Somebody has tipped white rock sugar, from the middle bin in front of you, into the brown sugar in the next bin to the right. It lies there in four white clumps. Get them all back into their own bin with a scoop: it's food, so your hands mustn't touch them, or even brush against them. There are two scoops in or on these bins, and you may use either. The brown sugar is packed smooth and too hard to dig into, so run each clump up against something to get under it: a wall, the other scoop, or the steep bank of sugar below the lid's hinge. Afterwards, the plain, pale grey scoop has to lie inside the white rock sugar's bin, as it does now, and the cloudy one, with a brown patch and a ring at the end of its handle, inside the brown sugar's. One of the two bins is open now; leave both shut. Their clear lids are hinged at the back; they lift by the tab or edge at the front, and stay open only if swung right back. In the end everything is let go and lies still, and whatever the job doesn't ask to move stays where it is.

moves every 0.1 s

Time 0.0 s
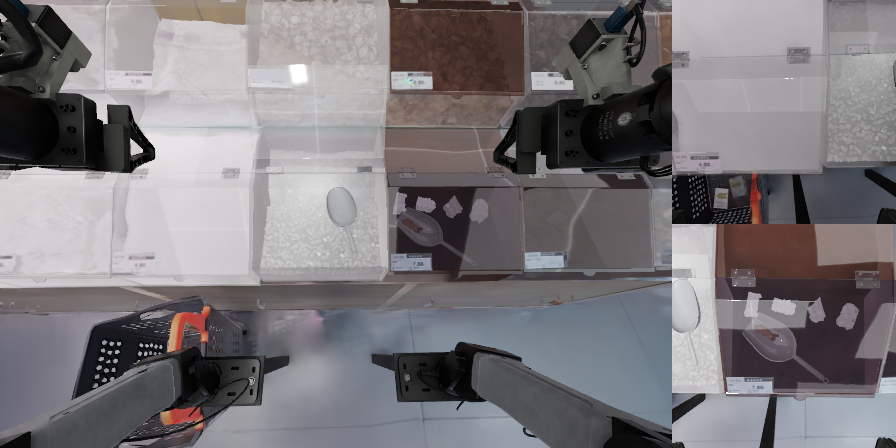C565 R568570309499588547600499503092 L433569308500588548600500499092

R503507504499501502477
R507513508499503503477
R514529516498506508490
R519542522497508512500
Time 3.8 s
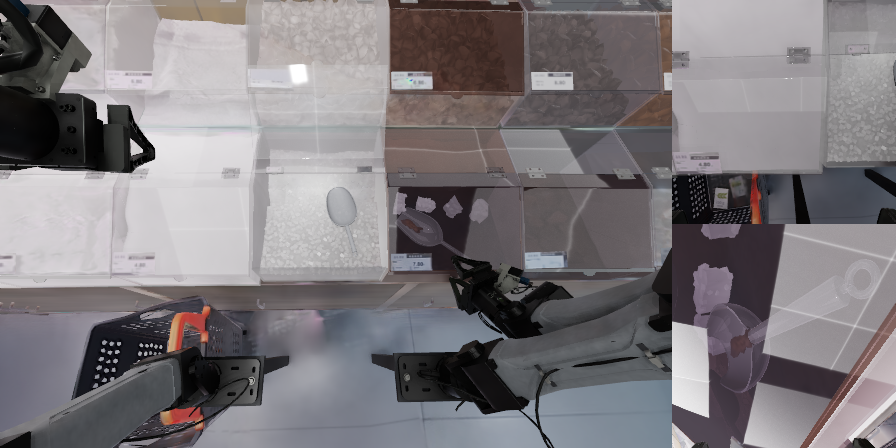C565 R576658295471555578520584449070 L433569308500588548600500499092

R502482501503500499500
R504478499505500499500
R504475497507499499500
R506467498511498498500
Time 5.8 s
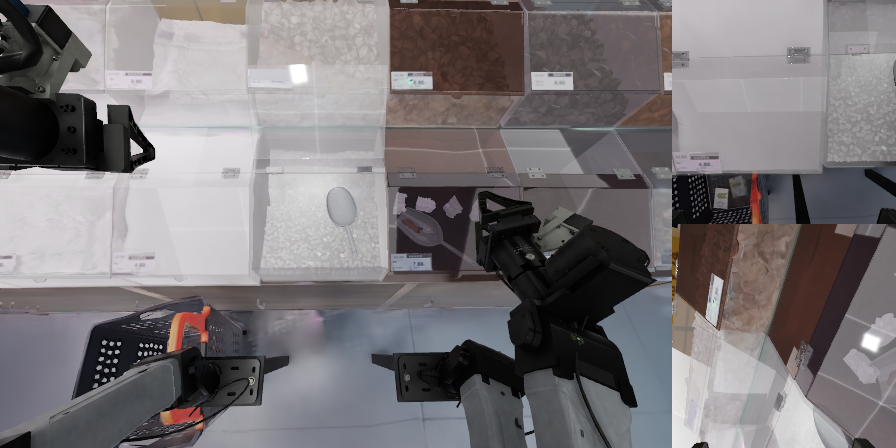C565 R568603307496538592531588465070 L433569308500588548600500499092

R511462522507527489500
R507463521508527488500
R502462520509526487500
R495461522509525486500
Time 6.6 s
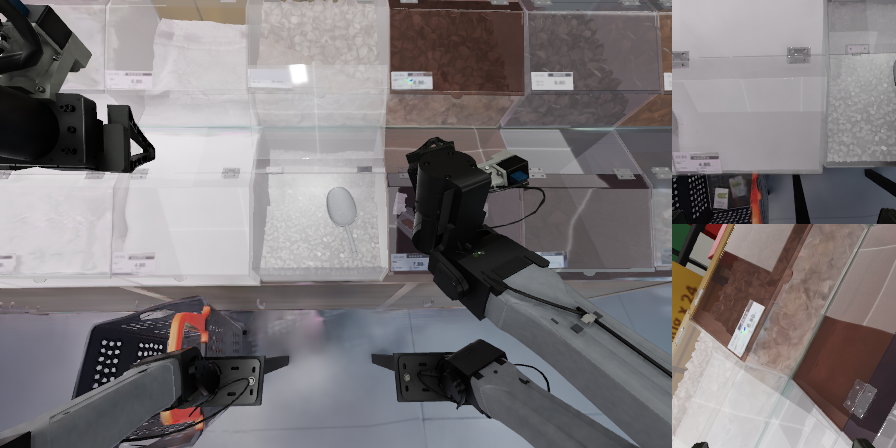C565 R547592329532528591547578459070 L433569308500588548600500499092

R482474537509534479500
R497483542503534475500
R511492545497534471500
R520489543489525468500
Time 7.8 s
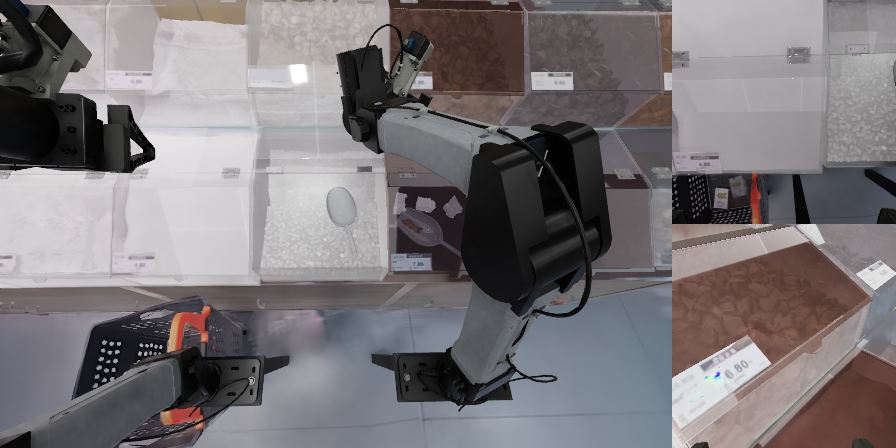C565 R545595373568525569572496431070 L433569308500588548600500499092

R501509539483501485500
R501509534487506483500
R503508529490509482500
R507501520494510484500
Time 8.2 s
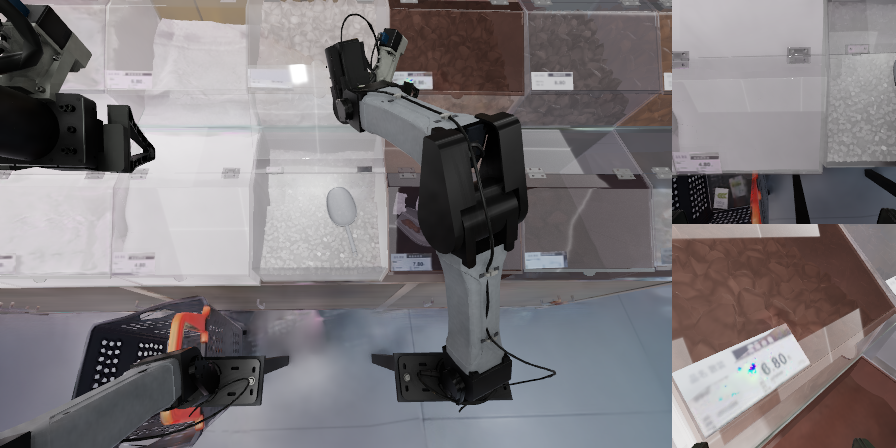C565 R543602384572526564569472433070 L433569308500588548600500499092

R509495513497510486500
R509491507500507491500
R508495503500505494500
R507497502500504497500
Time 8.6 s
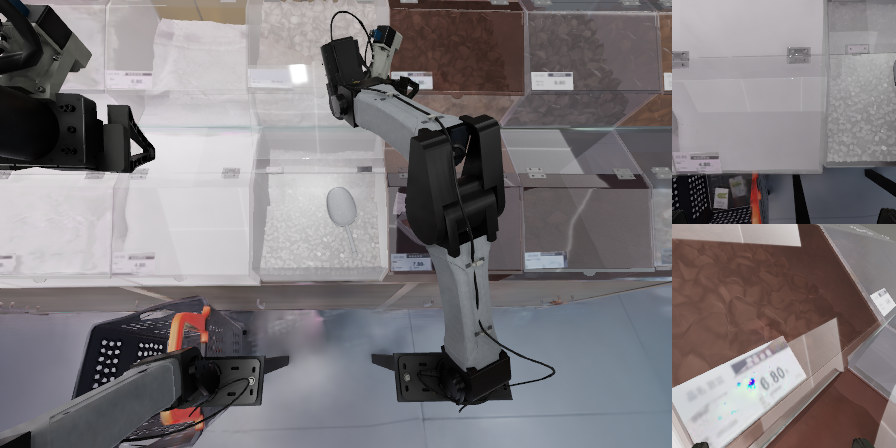C565 R543601386577522560564466431070 L433569308500588548600500499092

R507497502501504498500
R507497502501503498500
R506498502502503498500
R506498502501503498500
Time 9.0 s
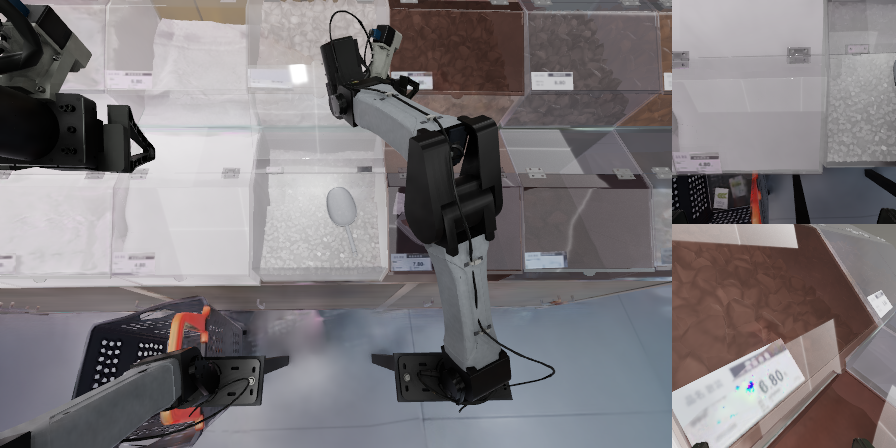C565 R543601386577521560563466430070 L433569308500588548600500499092

R506499501
R505499501
R504500500
R502500500
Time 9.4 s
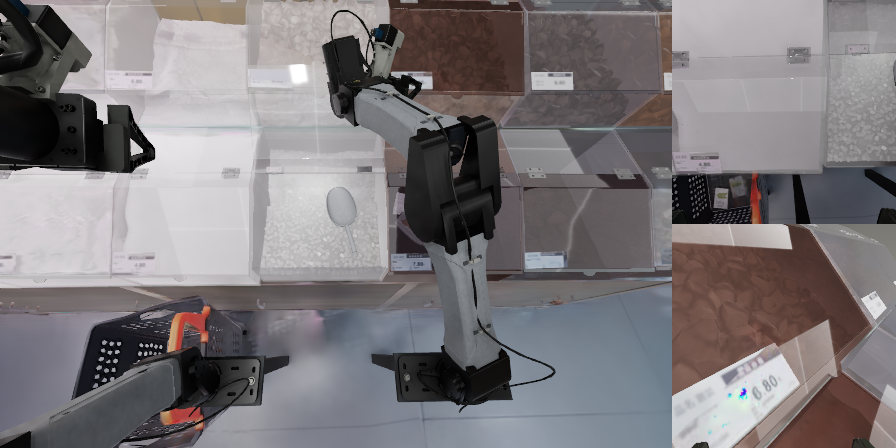C565 R545601387579519558561465429070 L433569308500588548600500499092

hold
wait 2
R500502494501498507500
R502505488503497513500
R506506474506495523500
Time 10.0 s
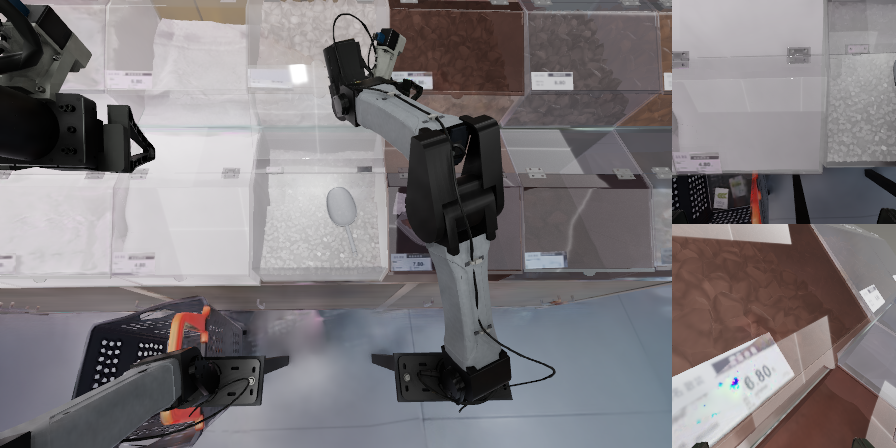C565 R546603384578523558562465430070 L433569308500588548600500499092

R510503461508494531500
R514496450510493537500
R516485444513494541500
R519483439514493543500
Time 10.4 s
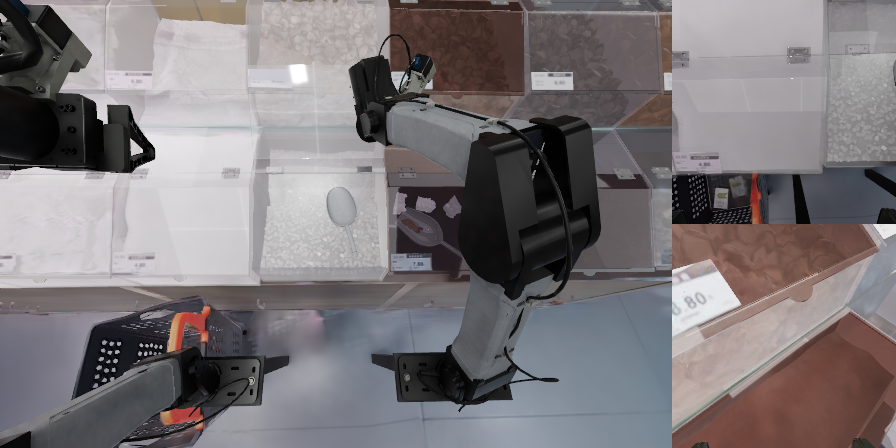C565 R552607367564544563573488433070 L433569308500588548600500499092

R520489436513492544500
R521504432509490544500
R521515431507489543500
R518524432505487542500
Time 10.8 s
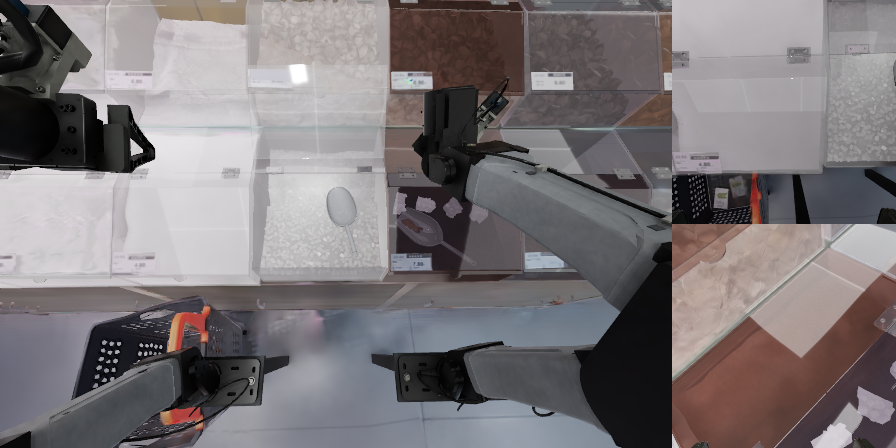C565 R565609344540559570573525437070 L433569308500588548600500499092

R514528433504486540500
R508528437504485538500
R502526441505484536500
R497523447507484533500
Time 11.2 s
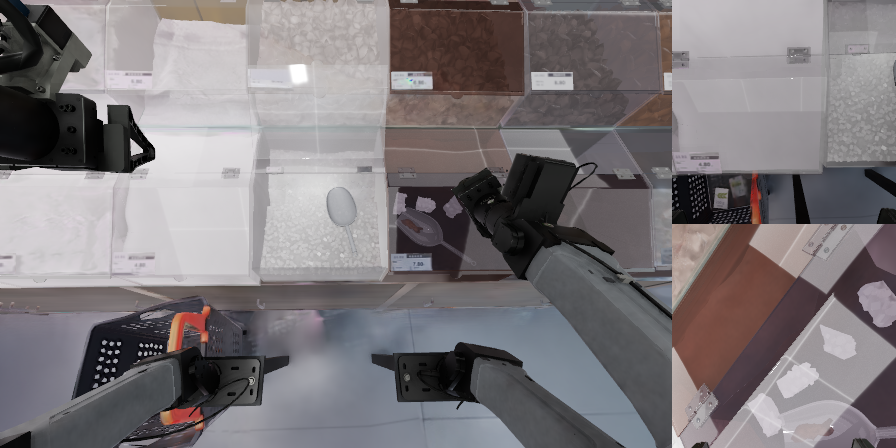C565 R577619321515568572560551439070 L433569308500588548600500499092

R495520451509483530500
R494519455511482527500
R494519457513481524500
R495525458514483522500
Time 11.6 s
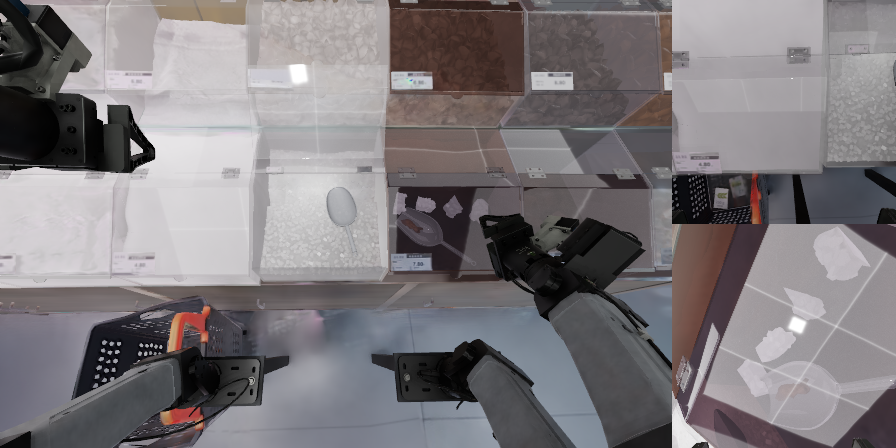C565 R585628305495564576545570444070 L433569308500588548600500499092

R497532460514485520500
R491540466512488518500
R486542473512491513500
R483538484511494508500
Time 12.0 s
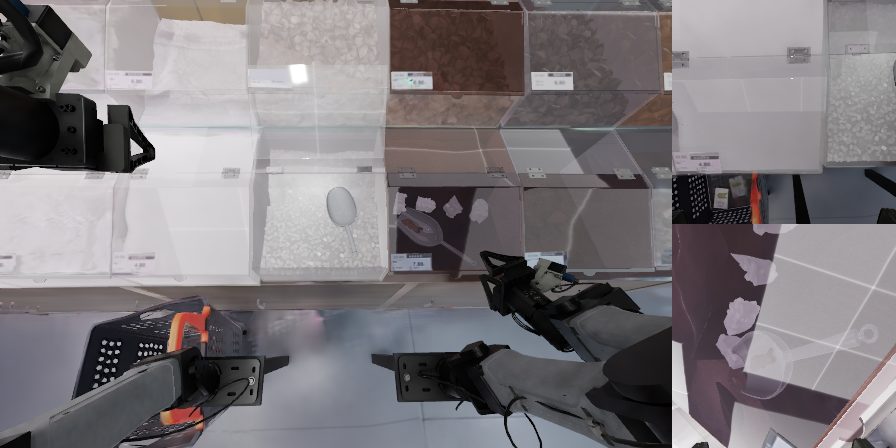C565 R587646293479558579529581448070 L433569308500588548600500499092

R482534490508498506500
R481521504506500506500
R479511513503501508500
R476505515501501510500
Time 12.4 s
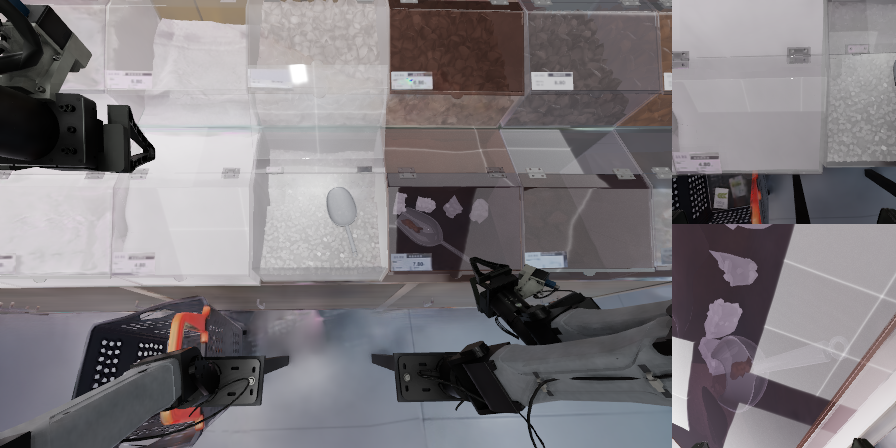C565 R587654294480554582531582453070 L433569308500588548600500499092

R471506512499500513500
R470509504496499513500
R470509499495498513500
R500500500500500500500
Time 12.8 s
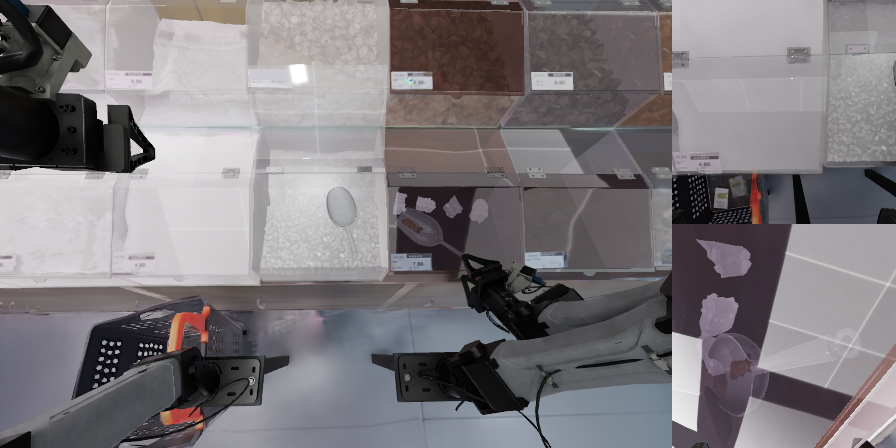C565 R582658297476555580525583451070 L433569308500588548600500499092

R500500500500500500500
R504496501502500497500
R502494504503498496500
R499494502503498498500
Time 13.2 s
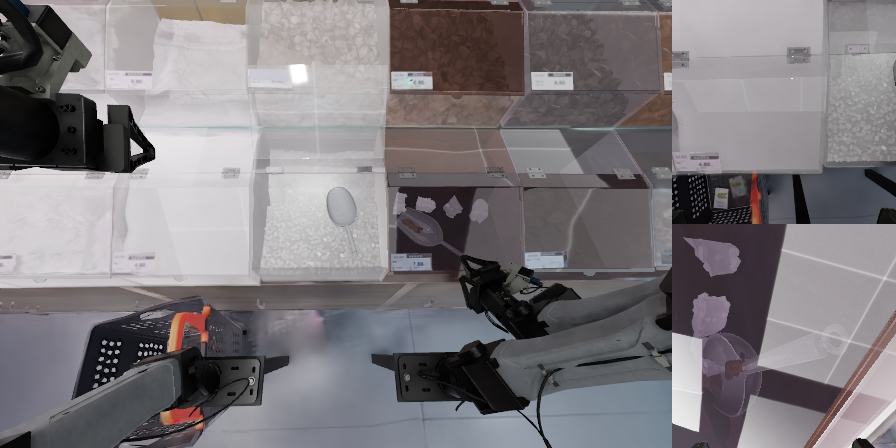C565 R583659296477556580524583449070 L433569308500588548600500499092

R499494502503498498500
R498494502503499498500
R498494502503499499500
R497495501
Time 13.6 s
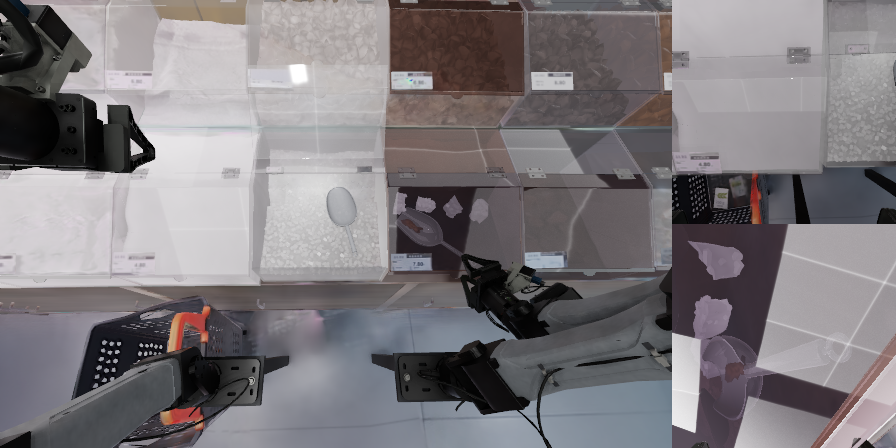C565 R584659297477555580526583450070 L433569308500588548600500499092

R496496500
R496496500
R497496500
R498497500
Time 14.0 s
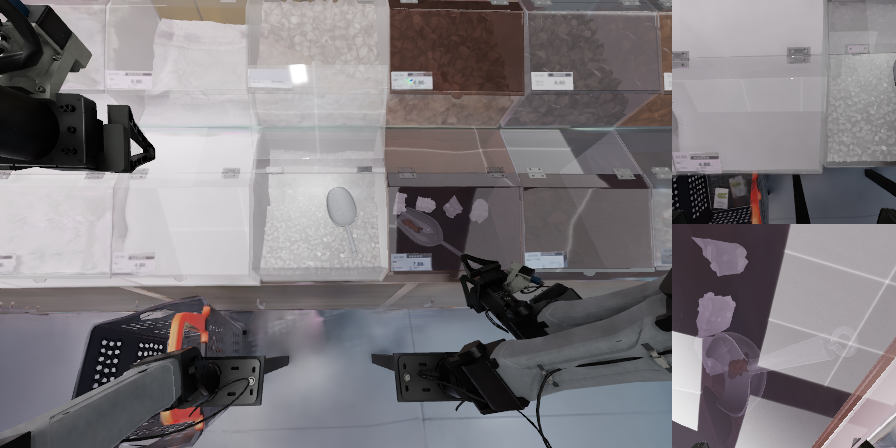C565 R583658297477555580525583451070 L433569308500588548600500499092

R499498500
hold
hold
hold
R496501499
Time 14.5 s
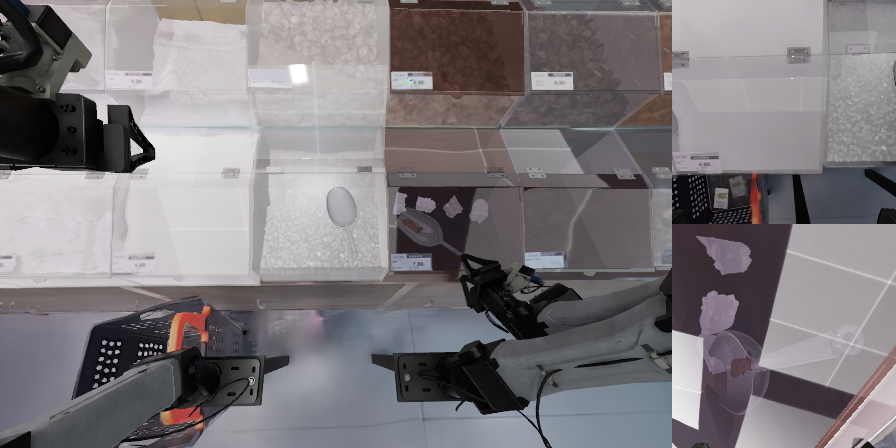C565 R583657297477554581526584452070 L433569308500588548600500499092

R492503498
R488504498498499505500
R484506497496498510500
R483505499496498510500
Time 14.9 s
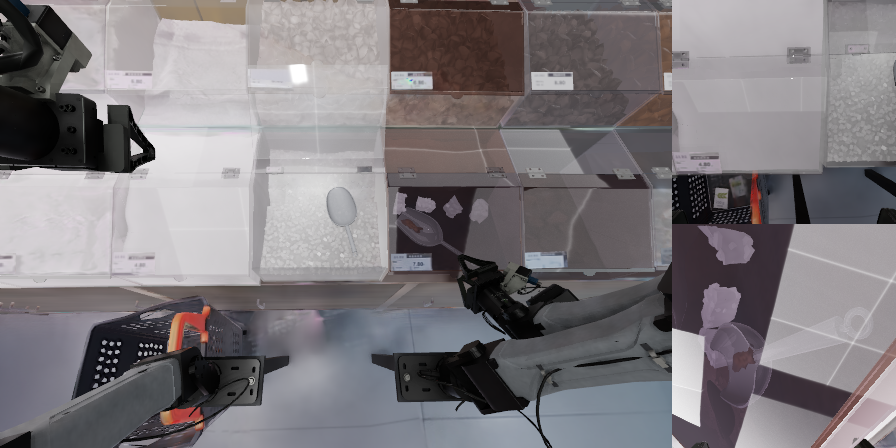C565 R581657296476553581525584452070 L433569308500588548600500499092

R486503501497499507500
R488501501497499506500
R489499499497500506500
R493496499498500504500
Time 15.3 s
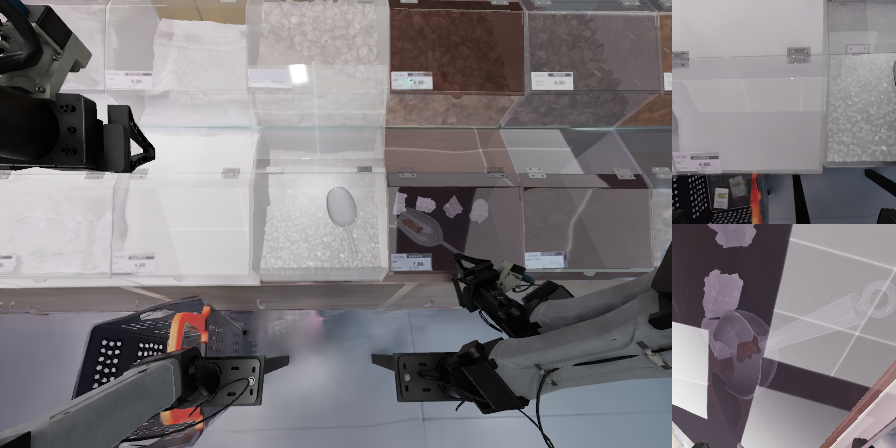C565 R577657297472553580522585452070 L433569308500588548600500499092

R495493499499500503500
R495492498500499503500
R495490497501499504500
R494486496503498504500
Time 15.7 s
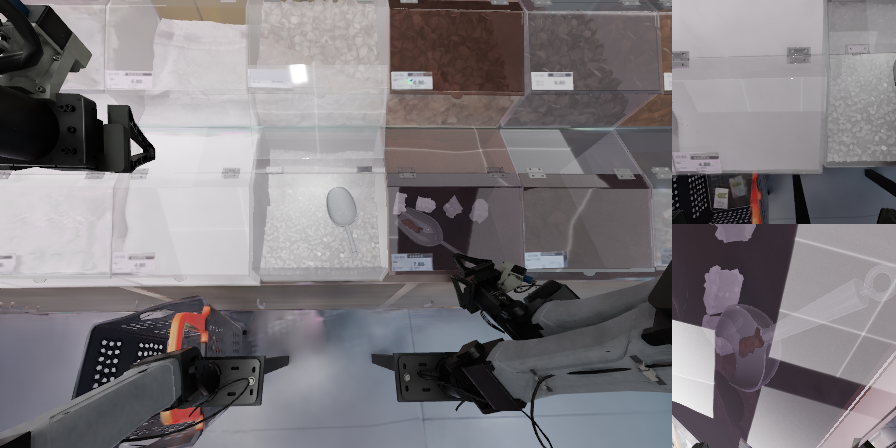C565 R576655296471555579520584449070 L433569308500588548600500499092

R495483497505498504500
R496479498507498503500
R496476499508497502500
R496472499510497502500
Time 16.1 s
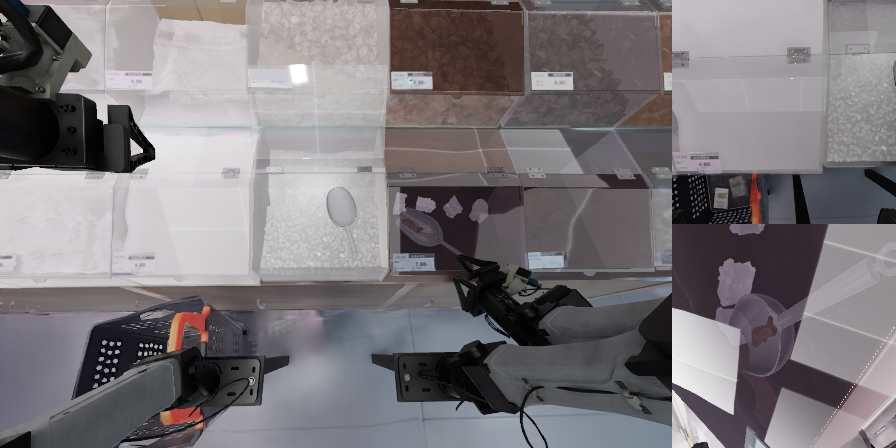C565 R576650293470553579517585450070 L433569308500588548600501499092

R497469500512497502500
R498465502513497501500
R499462504514497500500
R502460506514499498500
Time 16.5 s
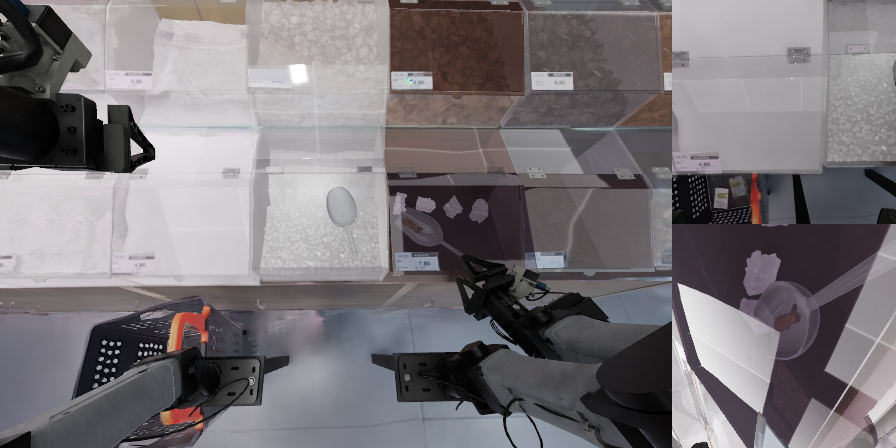C565 R574643291470549582516587454070 L433569308500588548600501499092

R504458508515500498500
R505457510514501498500
R504459509512502500500
R503463508508503501500
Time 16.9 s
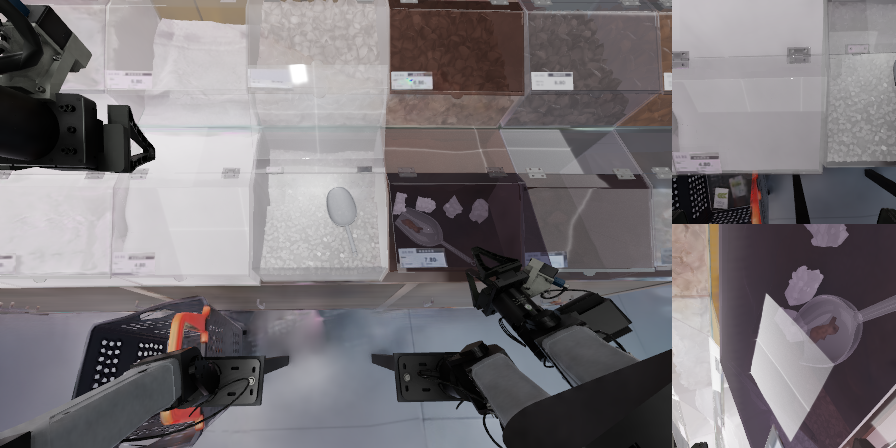C565 R575633293474542587520590463070 L433569308500588548600501499092

R502466508506504502500
R503470508505504501500
R502475507504503501500
R501484505501501502500
